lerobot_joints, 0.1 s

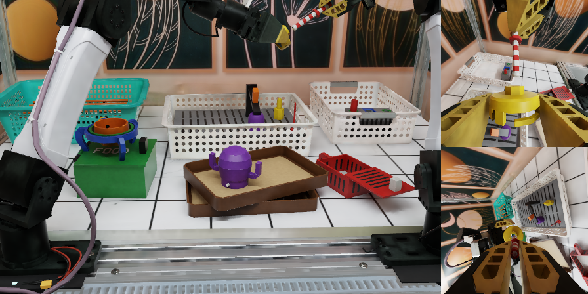R joints -4 112 126 -76 -50 31, 438 -214 315, 36 74 -57, -20 -54 -82, 9. L joints -33 126 121 -30 46 21, 422 -113 258, 8 -91 -40, -99 -12 9, 61. Camera -572 51 403, 93 -4 -37, -4 -100 0
{"right_j1.pos": -3.9, "right_j2.pos": 112.4, "right_j3.pos": 125.7, "right_j4.pos": -76.3, "right_j5.pos": -50.0, "right_j6.pos": 30.5, "right_grip.pos": 10, "left_j1.pos": -32.8, "left_j2.pos": 126.3, "left_j3.pos": 121.2, "left_j4.pos": -30.0, "left_j5.pos": 46.2, "left_j6.pos": 21.2, "left_grip.pos": 66}

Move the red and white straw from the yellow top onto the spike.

{"right_j1.pos": -3.6, "right_j2.pos": 112.2, "right_j3.pos": 125.5, "right_j4.pos": -76.1, "right_j5.pos": -49.5, "right_j6.pos": 29.3, "right_grip.pos": 3, "left_j1.pos": -32.2, "left_j2.pos": 125.7, "left_j3.pos": 120.2, "left_j4.pos": -30.0, "left_j5.pos": 46.7, "left_j6.pos": 21.8, "left_grip.pos": 52}
